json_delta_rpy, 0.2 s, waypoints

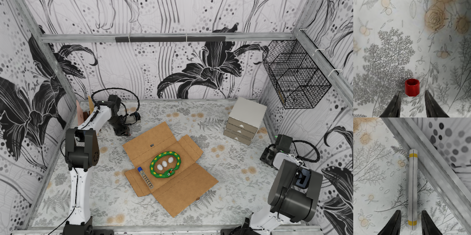R 324 -496 36, 42 -30 -86, -59 -80 -1, 28. L 498 228 32, 13 -23 -96, -90 -43 -2, 34. Camera -117 -38 910, 63 0 -78, -1 -100 0

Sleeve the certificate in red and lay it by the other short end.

{"right": {"position": {"x": -2.8, "y": -0.2, "z": -20.7}, "rotation": {"roll": 0.6, "pitch": 1.2, "yaw": -0.3}, "grip": 0.30}, "left": {"position": {"x": 1.2, "y": -0.4, "z": -15.1}, "rotation": {"roll": -0.1, "pitch": 0.6, "yaw": 0.2}, "grip": 0.38}}
